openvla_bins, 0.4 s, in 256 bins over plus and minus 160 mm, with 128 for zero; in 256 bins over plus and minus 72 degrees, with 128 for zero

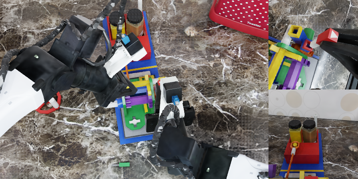R 61 -3 699, -17 -82 54, 99 -15 7, 11. L -7 0 691, 71 23 66, 42 62 -66, 0. Camera 853, -1 -36 -93

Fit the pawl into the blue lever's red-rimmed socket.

128 130 132 128 128 128 0 128 128 128 128 128 128 0
